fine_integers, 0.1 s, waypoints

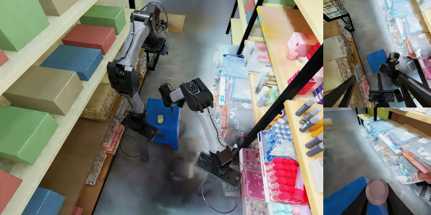R 349 122 435, 84 -20 -51, -21 -98 5, 34. L 277 273 784, 50 -1 -87, 0 -100 2, 92. Camera -384 -143 1321, 53 31 -79, 52 -85 0
34912,12249,43537,25968,-2336,14744,3387,27688,27257,78383,30222,109,8037,9200

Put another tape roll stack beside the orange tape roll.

35081,5679,46986,24764,-3867,14451,0,27689,27255,78385,30220,102,8037,9200
